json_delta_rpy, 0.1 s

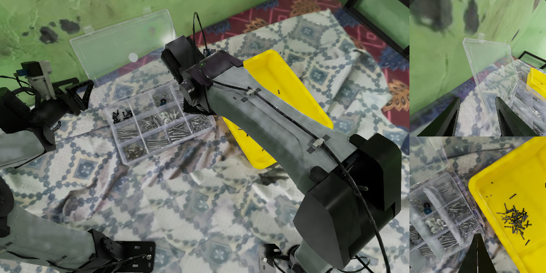R 376 0 109, 38 -6 -92, -6 -100 4, 3. L 438 351 108, 89 -40 -21, -33 -89 32, 60. Camera 93 1 622, 35 1 -94, 2 -100 -1

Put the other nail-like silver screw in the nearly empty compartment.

{"right": {"position": {"x": 2.1, "y": 13.9, "z": -0.3}, "rotation": {"roll": 0.3, "pitch": -1.0, "yaw": 2.8}, "grip": 0.00}, "left": {"position": {"x": 2.7, "y": 0.7, "z": 0.4}, "rotation": {"roll": -0.4, "pitch": -0.9, "yaw": -0.5}, "grip": 0.73}}
